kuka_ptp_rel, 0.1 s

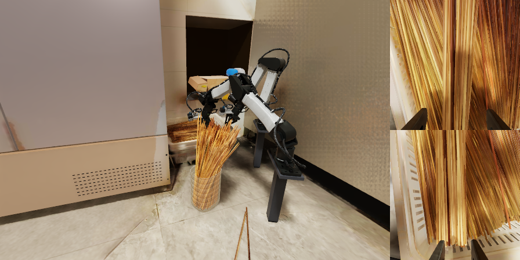R joints -33 78 15 0 -16 -54, 221 -319 277, 51 -1 -86, 36 -90 22, 28. L joints -50 150 123 -36 -6 -74, 403 -218 284, 37 -28 -89, 36 -84 41, 63. Camera 252 908 681, 15 -92 -35, -99 -16 0

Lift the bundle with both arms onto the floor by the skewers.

R: PTP_REL {A1 -0.04, A2 0.46, A3 0.21, A4 0.04, A5 0.12, A6 -0.06}
R: GRIP(28.3)
L: PTP_REL {A1 0.05, A2 0.27, A3 0.04, A4 0.24, A5 0.19, A6 -0.04}
L: GRIP(62.1)
